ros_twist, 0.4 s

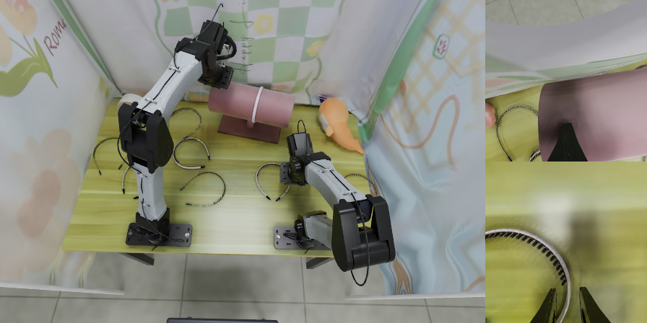R 205 -194 31, 29 1 -96, -2 -100 -2, 23. L 457 51 214, 47 -17 -87, -35 -94 0, 0. Camera -185 -21 885, 46 0 -89, 2 -100 2

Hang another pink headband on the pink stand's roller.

right_twist: {linear: {x: 0.010, y: 0.034, z: 0.040}, angular: {x: 0.12, y: -0.12, z: -0.53}}
right_gripper: {position: 0.042}
left_twist: {linear: {x: 0.000, y: 0.000, z: 0.000}, angular: {x: 0.00, y: 0.00, z: 0.00}}
left_gripper: {position: 0.000}
